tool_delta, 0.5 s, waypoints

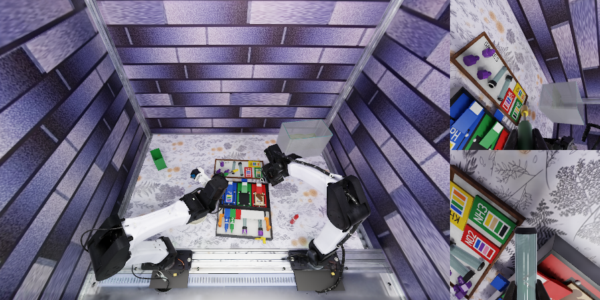R 212 799 490, -14 94 30, 46 33 -82, 16. L -17 691 433, 23 41 88, 45 -85 28, 15. Camera 886, 0 76 65, 100 0 0

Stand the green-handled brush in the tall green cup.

R500501501500500500484 L701478522546501527485
